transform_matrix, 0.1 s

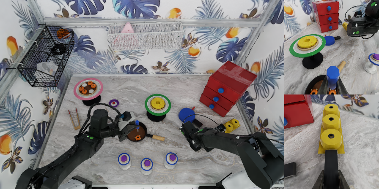R 256 -316 47, 43 -70 -58, -87 -49 -5, 22. L 260 79 175, 35 -88 -30, -93 -35 -6, 14. Camera -116 58 874, 62 -1 -78, -1 -100 1
right matrix: 0.245 -0.870 0.427 0.256 -0.525 -0.489 -0.696 -0.316 0.815 -0.054 -0.577 0.047; gripper: 0.022
left matrix: 0.058 -0.933 0.354 0.260 -0.304 -0.354 -0.884 0.079 0.951 -0.056 -0.304 0.175; gripper: 0.014

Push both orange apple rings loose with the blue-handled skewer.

right matrix: 0.271 -0.868 0.417 0.253 -0.486 -0.497 -0.719 -0.325 0.831 -0.008 -0.556 0.031; gripper: 0.000
left matrix: 0.037 -0.935 0.354 0.259 -0.298 -0.348 -0.889 0.079 0.954 -0.073 -0.291 0.177; gripper: 0.000
